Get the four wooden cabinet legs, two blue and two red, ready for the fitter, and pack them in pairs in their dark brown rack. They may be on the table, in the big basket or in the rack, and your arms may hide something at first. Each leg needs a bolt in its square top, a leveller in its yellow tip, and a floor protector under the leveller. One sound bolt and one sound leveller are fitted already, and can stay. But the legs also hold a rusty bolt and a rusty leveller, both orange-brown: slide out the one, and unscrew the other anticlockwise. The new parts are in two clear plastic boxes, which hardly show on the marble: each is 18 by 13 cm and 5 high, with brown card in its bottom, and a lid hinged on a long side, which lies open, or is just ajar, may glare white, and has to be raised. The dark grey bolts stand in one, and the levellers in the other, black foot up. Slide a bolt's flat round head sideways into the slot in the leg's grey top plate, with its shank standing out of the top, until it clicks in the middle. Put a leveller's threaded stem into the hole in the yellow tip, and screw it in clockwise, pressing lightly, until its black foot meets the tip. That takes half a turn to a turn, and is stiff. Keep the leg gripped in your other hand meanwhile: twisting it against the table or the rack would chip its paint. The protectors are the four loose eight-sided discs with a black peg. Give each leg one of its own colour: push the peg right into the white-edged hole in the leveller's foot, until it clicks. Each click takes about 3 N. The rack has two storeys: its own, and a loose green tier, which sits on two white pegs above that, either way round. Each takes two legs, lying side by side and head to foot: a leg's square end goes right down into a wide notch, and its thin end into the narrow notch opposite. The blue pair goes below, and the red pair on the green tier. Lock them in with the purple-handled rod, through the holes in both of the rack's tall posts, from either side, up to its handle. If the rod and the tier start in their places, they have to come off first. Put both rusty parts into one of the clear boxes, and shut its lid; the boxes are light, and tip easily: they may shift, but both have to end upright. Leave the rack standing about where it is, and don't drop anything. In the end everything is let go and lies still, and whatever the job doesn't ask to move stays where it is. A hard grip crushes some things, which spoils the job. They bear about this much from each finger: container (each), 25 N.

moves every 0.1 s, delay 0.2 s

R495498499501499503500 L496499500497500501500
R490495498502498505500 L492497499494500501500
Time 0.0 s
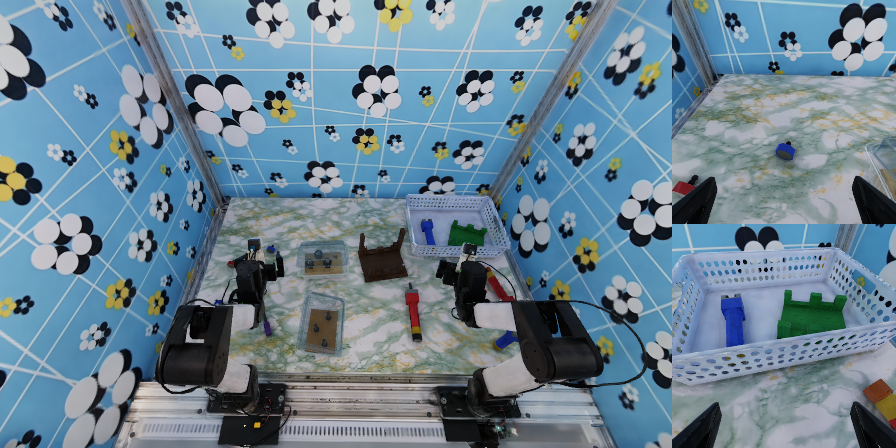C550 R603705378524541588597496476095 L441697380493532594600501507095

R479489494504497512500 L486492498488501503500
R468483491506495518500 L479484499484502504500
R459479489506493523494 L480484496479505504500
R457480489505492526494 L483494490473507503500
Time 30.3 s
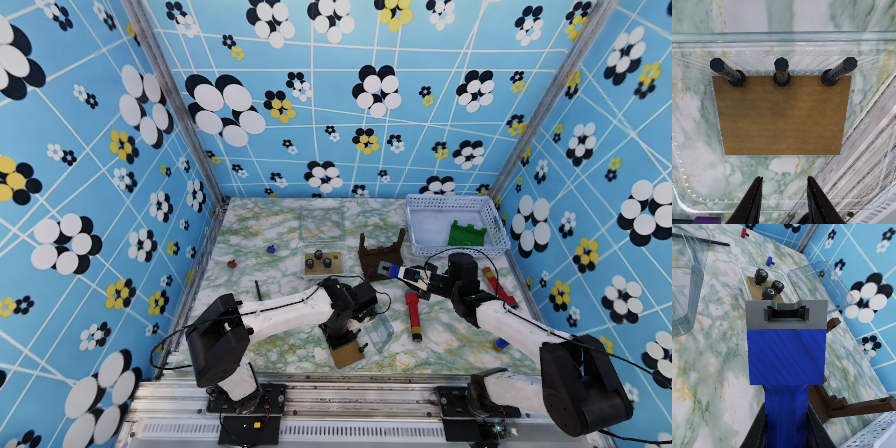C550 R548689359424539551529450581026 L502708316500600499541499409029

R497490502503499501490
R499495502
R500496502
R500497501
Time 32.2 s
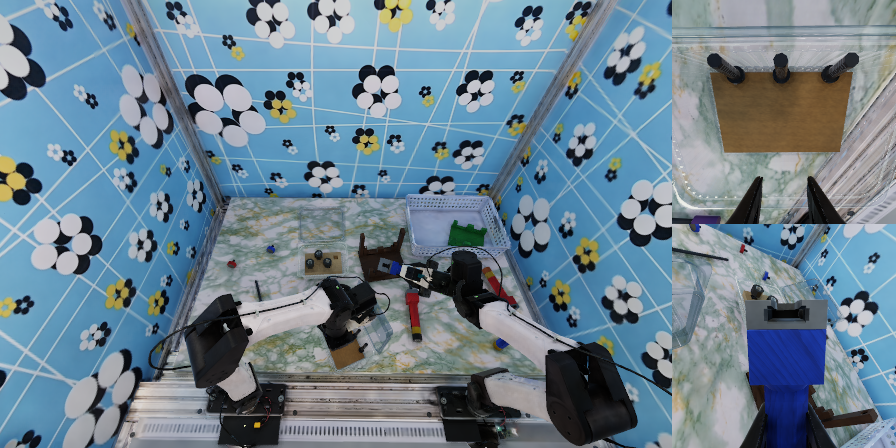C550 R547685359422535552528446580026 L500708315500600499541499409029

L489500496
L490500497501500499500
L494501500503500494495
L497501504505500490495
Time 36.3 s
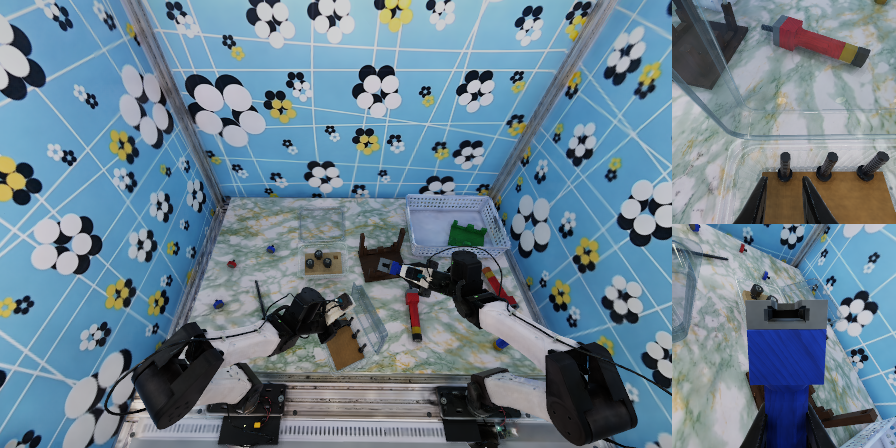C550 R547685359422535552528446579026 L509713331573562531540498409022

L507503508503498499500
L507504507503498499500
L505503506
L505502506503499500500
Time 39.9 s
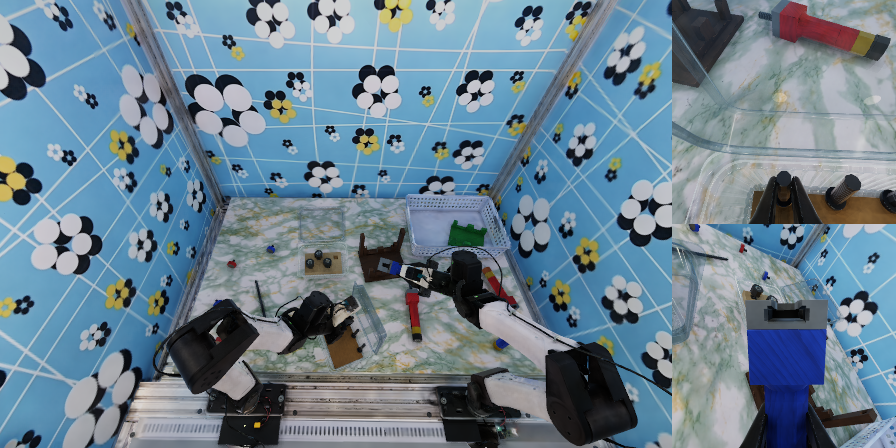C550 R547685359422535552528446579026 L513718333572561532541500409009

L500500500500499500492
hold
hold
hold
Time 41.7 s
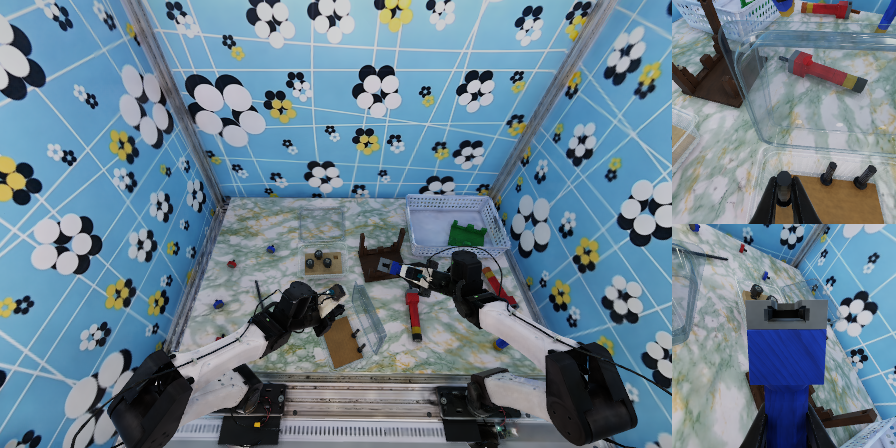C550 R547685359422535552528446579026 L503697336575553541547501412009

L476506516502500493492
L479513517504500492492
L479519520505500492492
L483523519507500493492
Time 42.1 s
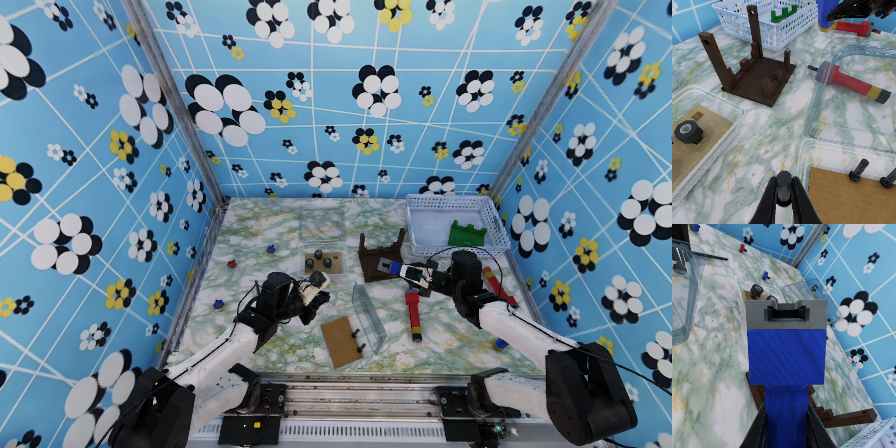C550 R547685359422535552528446579026 L493697344574548547555497417009

L486521519510501493492
L490519516511502494492
L494516512511503495492
L499510508512504495492
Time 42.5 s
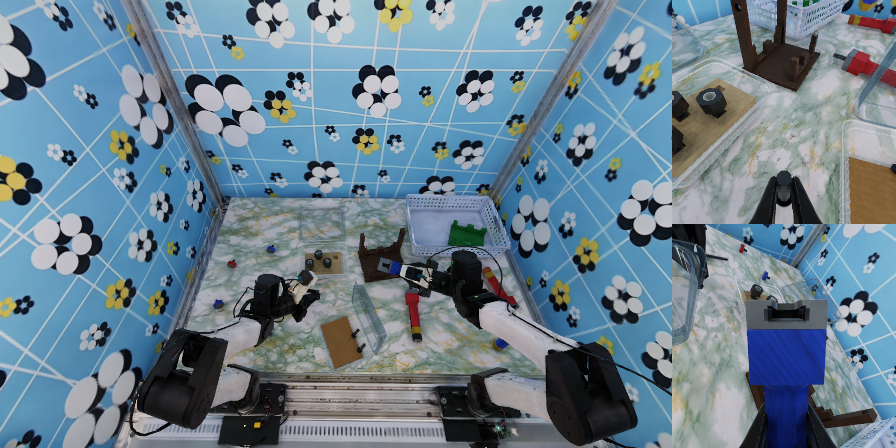C550 R547685359422535552528446579026 L486710350573546551560493420009

L501508504511504496492
L501503501509504497492
L500502500508503498492
L500502499507503498492
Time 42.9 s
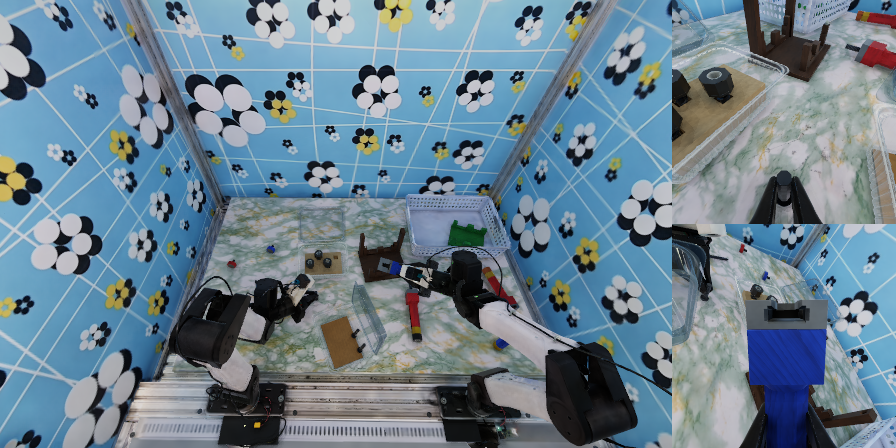C550 R547685359422535552528446579026 L485716353574541553559495420009

L500508496504503499492
L500509494502503499492
L500506495503503499492
L500507494502503499492
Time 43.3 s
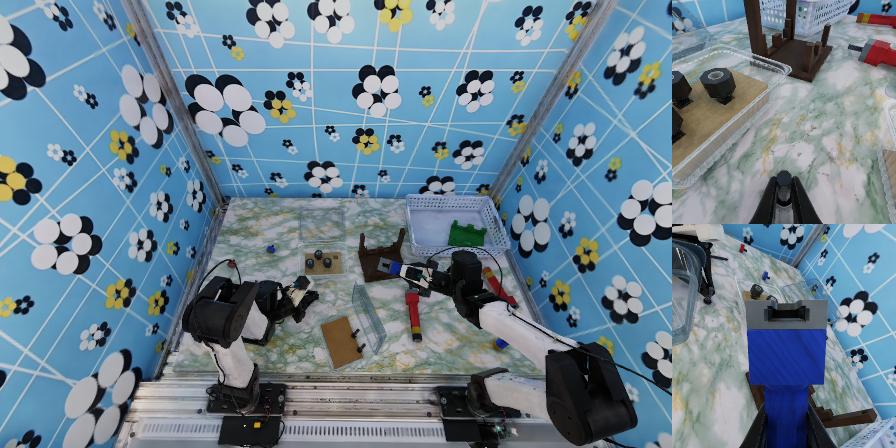C550 R547685359422535552528446579026 L485717354575538554559498419009

L499507494501503500492
L499506493
L499505493
L499506493
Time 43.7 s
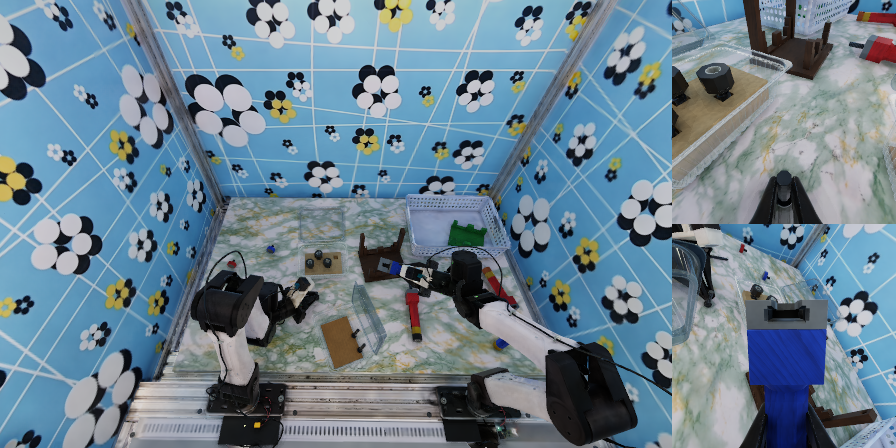C550 R547685359422535552528446579026 L485719354575537555559500419009

L499506492
L499504492
L499503492
L499504492
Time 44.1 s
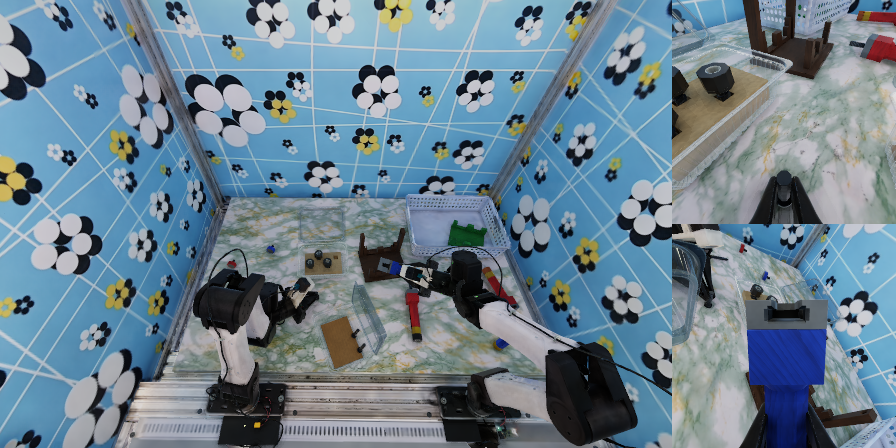C550 R547685359422535552528446579026 L485719354575537555559500419009

L499504492
L500504493
L501503495
L500503497
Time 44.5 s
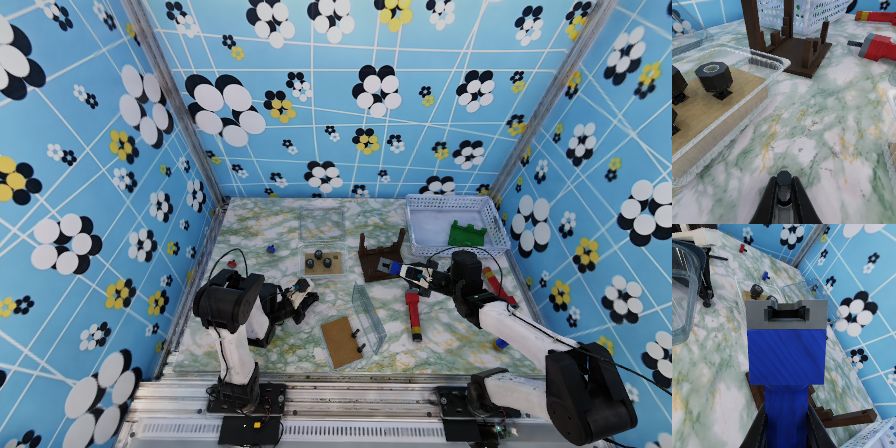C550 R547685359422535552528446579026 L485719353576537554558500418009

L500503498
L499503498
L499503499
L500503499
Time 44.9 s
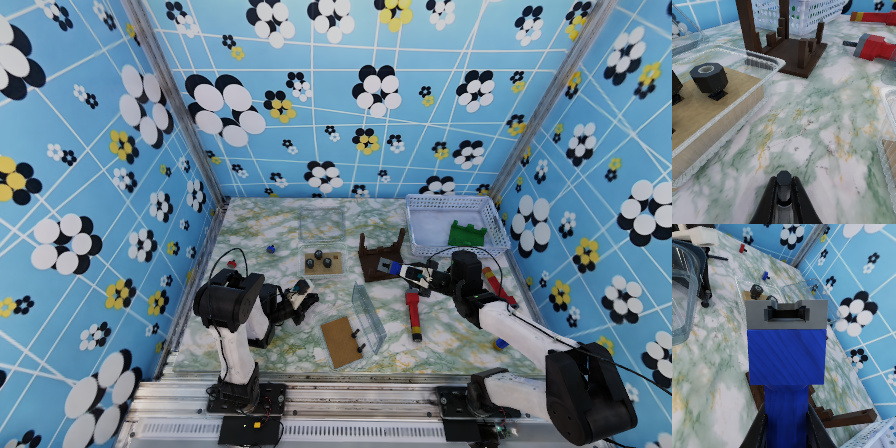C550 R547685359422535552528446579026 L485719353577536553557500418009

L500503499
L499503499
L499503499
L499503499
L499503499
L500502499
L500502499
L499502499
L499502499
L499503499
L500502499
L500502499
L499502499499499500518
L499502499499499500518
L500501500499499500515
L501494505503500499500
L502490507505500498500
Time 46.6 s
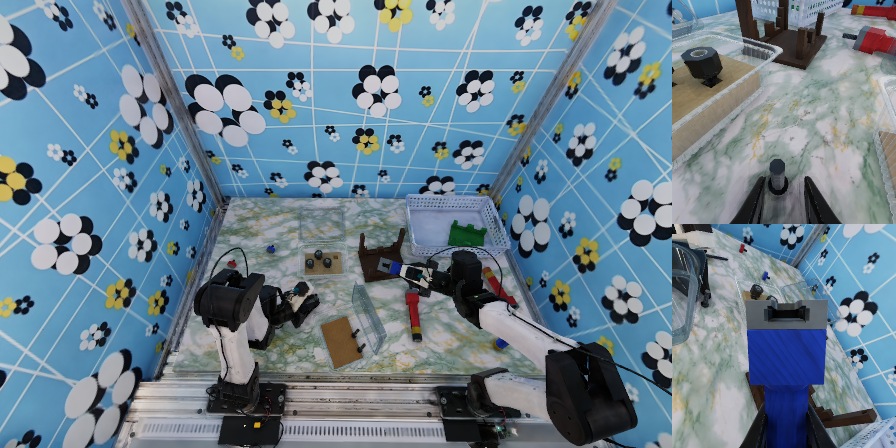C550 R547685359422535552528446579026 L485722351576540551557497418025

L502490508506500498500
L500485505506501499500
L496482502505501499500
L490472496502500500500
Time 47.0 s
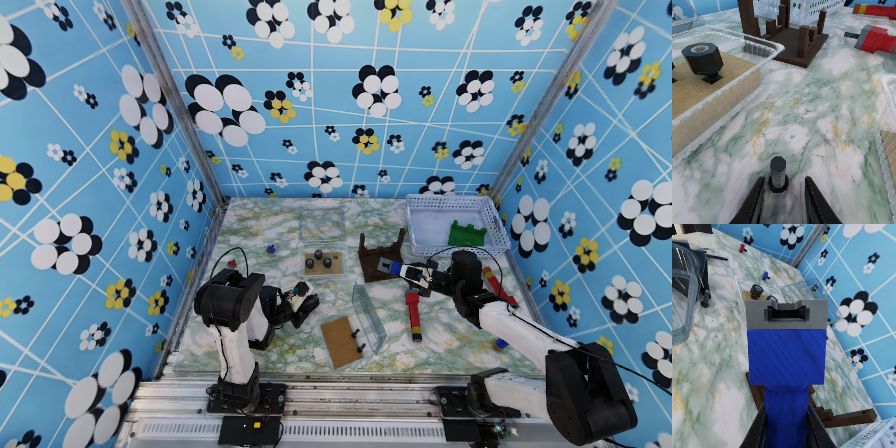C550 R547685359422535552528446579026 L485722351576539552558497418026

L486465490
L488466485493500504500
L491477481483499507500
L496491482474498511500
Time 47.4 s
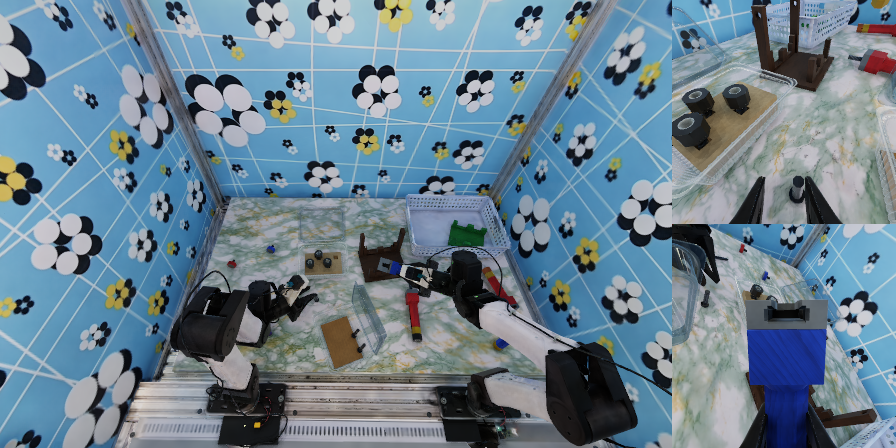C550 R547685359422535552528446579026 L481707353574533559561505421026

L497501485468496514500
L498512485465496517500
L499516484466497519500
L498516486469498521500
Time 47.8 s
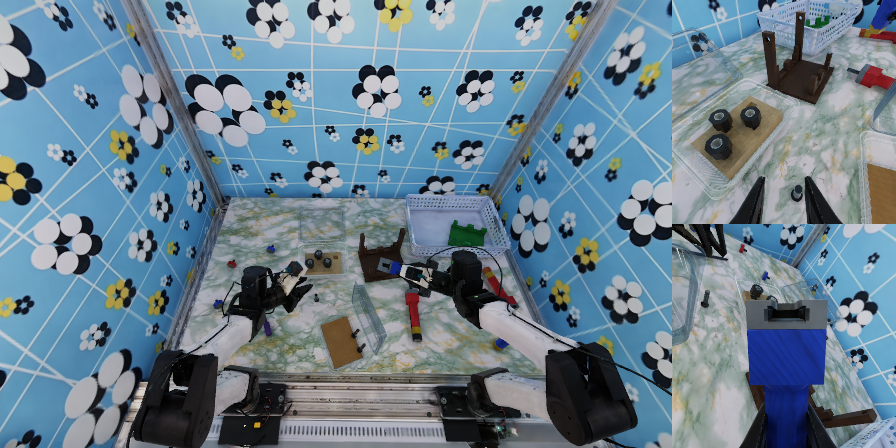C550 R547685359422535552528446579026 L481697354569549554563497422026

L498516488472499523500
L498516489474500524500
L498514489477501524500
L497514490479502525500
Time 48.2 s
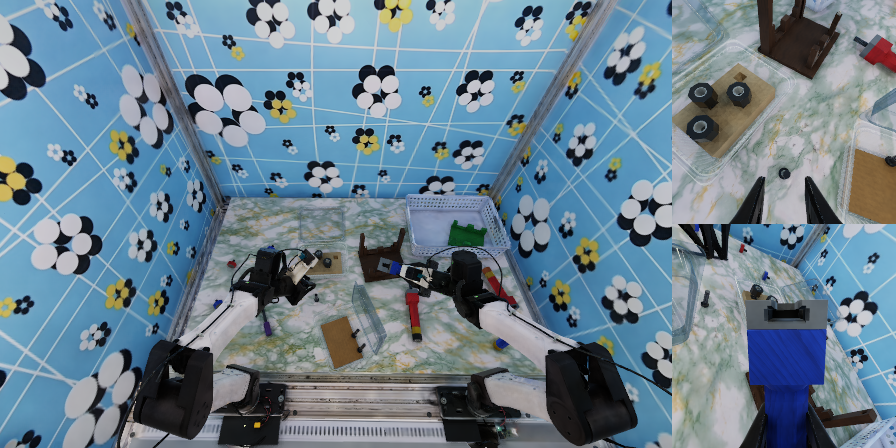C550 R547685359422535552528446579026 L483698354557573538565489424026

L496513490481503526500
L496514491482504526500
L495514491483505526500
L494515491484506527500
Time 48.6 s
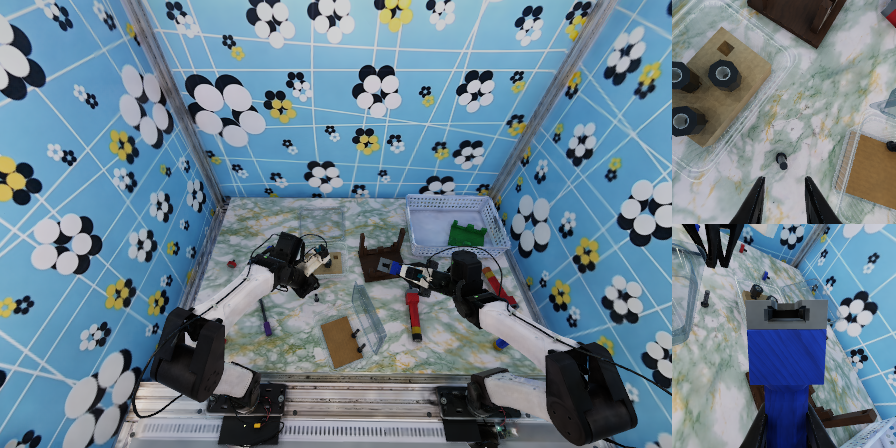C550 R547685359422535552528446579026 L486701355540589523565491424026

L493515490485506526500
L492511489489505520500
L490510489491504517500
L489508490492504515500
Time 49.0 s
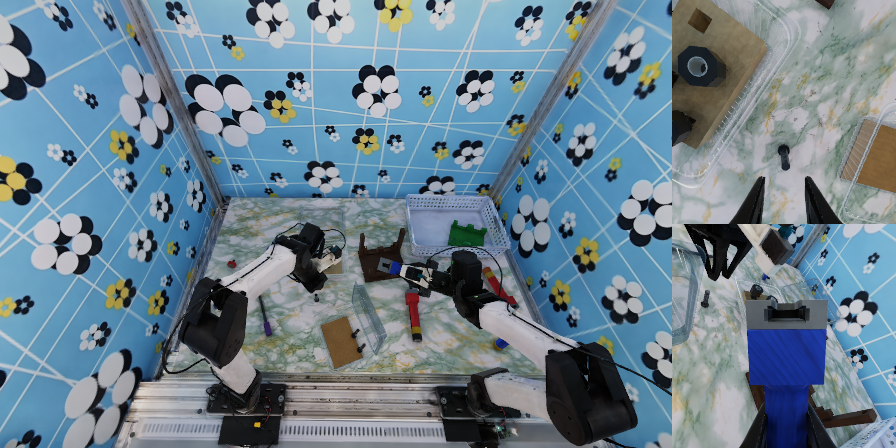C550 R547685359422535552528446579026 L487705356520598509562495422026

L492508493493504514500
L494508493493505513500
L494507492494504511500
L494506492494504510500
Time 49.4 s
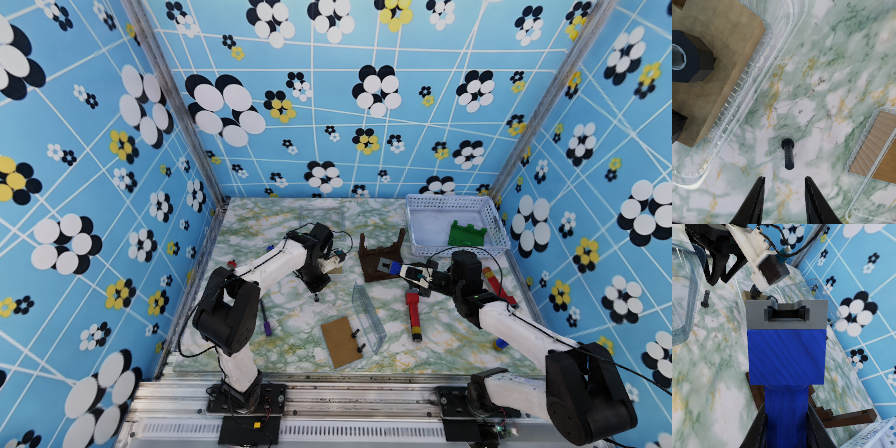C550 R547685359422535552528446579026 L486708356509600505561499421026

L494503492495503508500
L495501493496503506500
L495500493497502504500
L496499493497502503500
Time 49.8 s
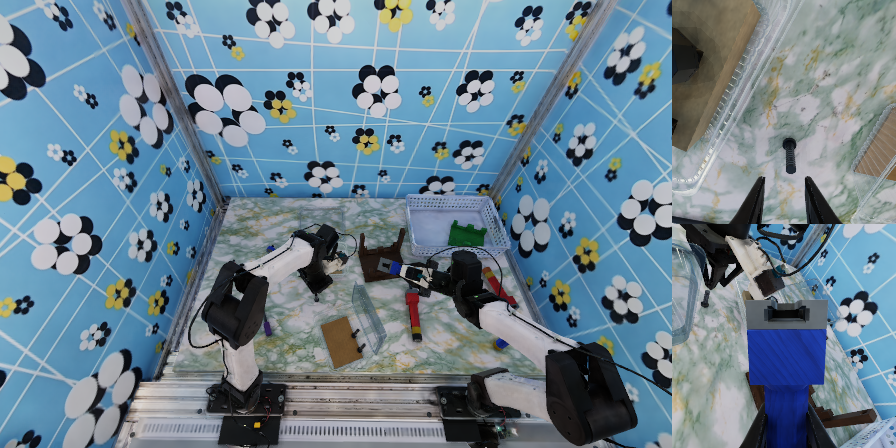C550 R547685359422535552528446579026 L486710355503600502559500420026

L496499493497502503500
L496499493497502503500
L497499494497502503500
L498499496498502502500
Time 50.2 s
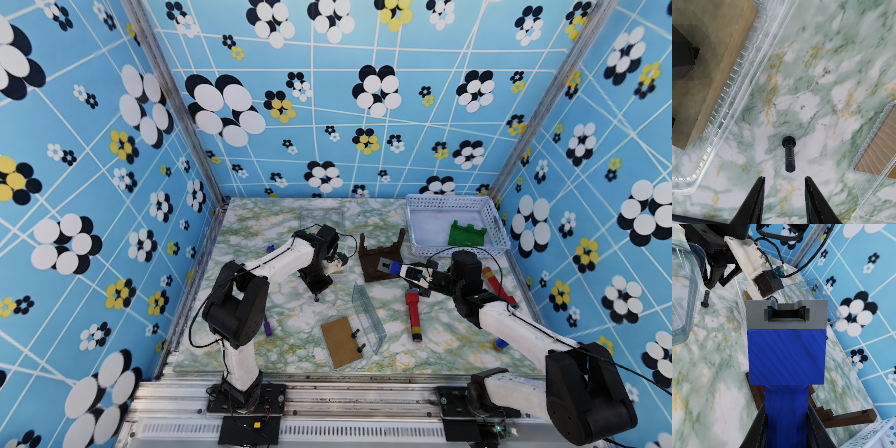C550 R547685359422535552528446579026 L486710354502600501559500419026

L499500497
L499501498
hold
hold
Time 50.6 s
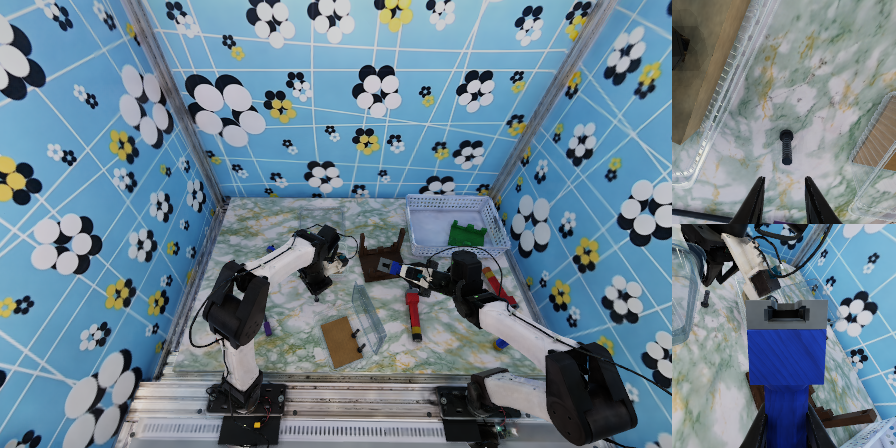C550 R547685359422535552528446579026 L485710353500600500558500418026

hold
L500504500
L500506499
L499513498
L498519497
L498518497
L499517499
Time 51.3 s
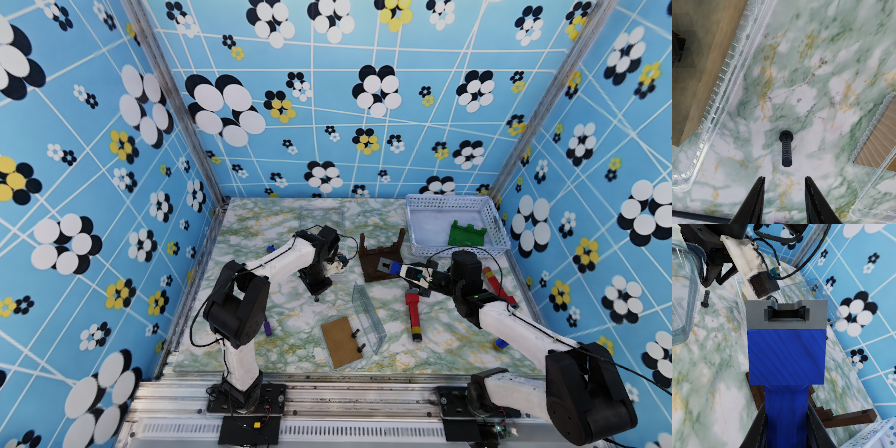C550 R547685359422535552528446579026 L485712353500600499557499418026

L500515501
L500515500
L499513499
L500512500
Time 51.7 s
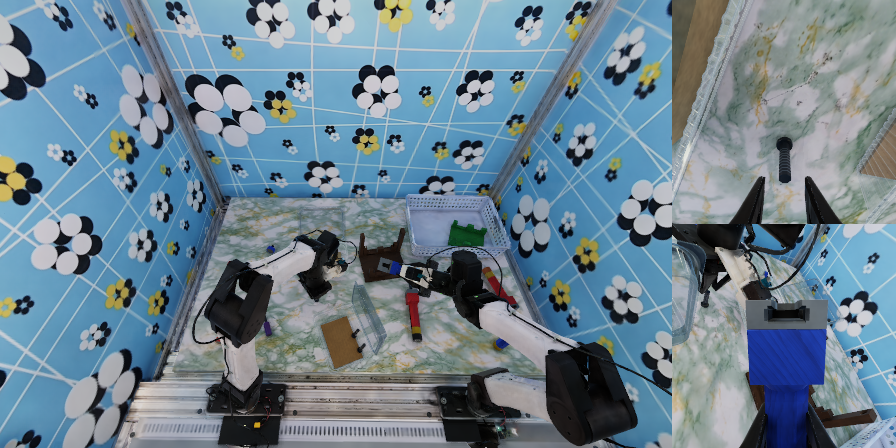C550 R547685359422535552528446579026 L485716352500600499557499418026

L500512500
L499513500
L499512499
L499510499
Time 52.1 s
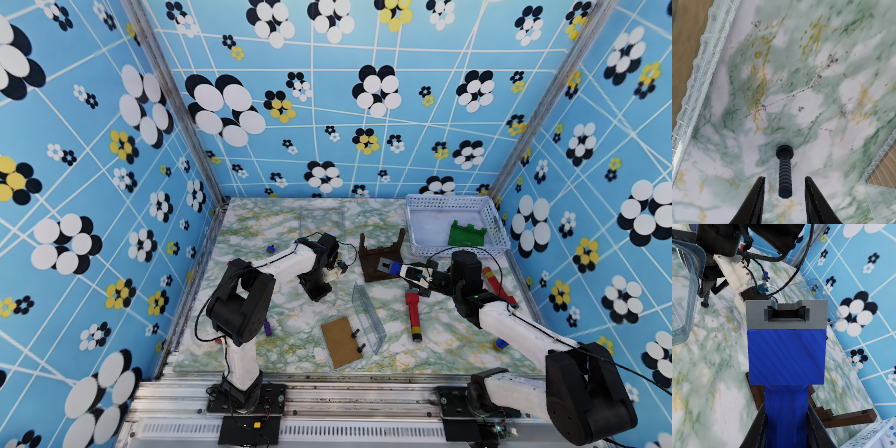C550 R547685359422535552528446579026 L485718353500600499557499418026

L499507499
L499506499
L499505498
L499505498
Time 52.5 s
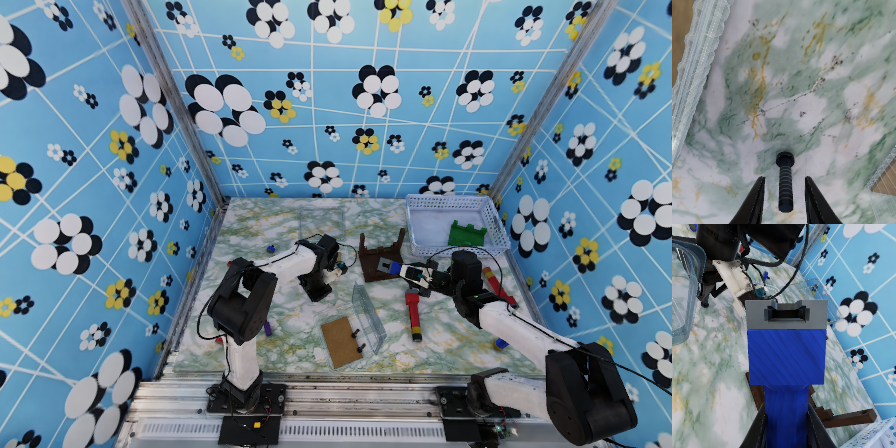C550 R547685359422535552528446579026 L485720353500600500557500418026

L498505497
L498504498
L499502499500499500474
L500501501500499500474
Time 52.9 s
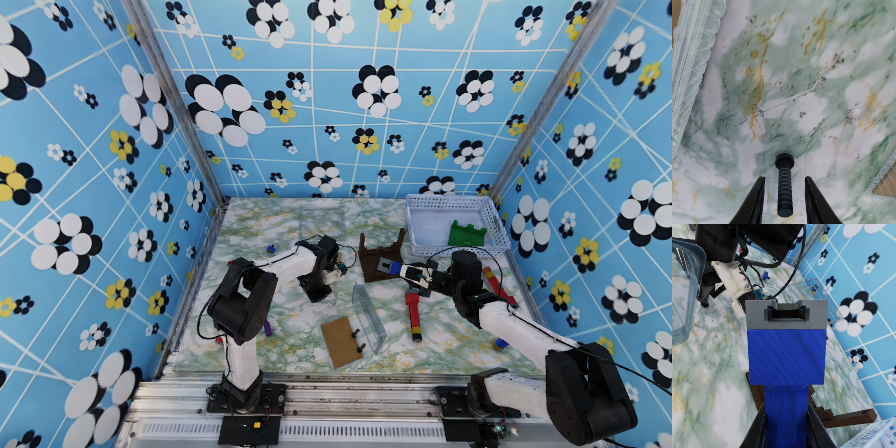C550 R547685359422535552528446579026 L484721352500600499557499418026

L500500501500499500490
L500500500500499500492
L500500500500499500492
L500500500500499500492
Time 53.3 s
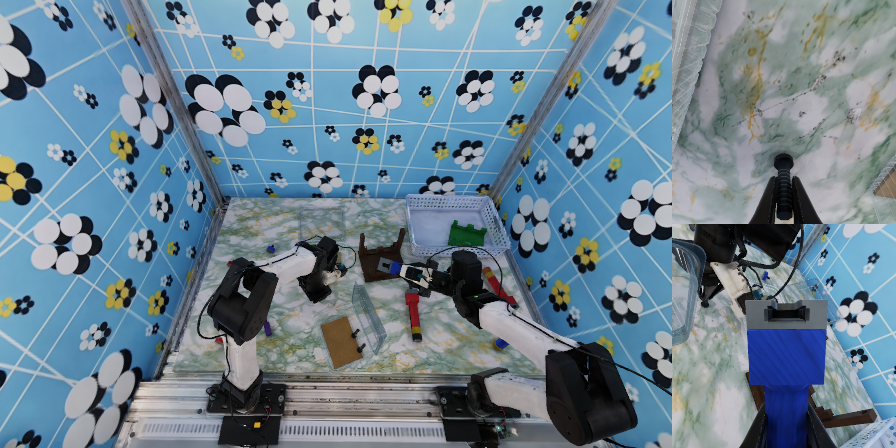C550 R547685359422535552528446579026 L485721352500600499557500418009

hold
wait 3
L500497500
L500493500
L500484500
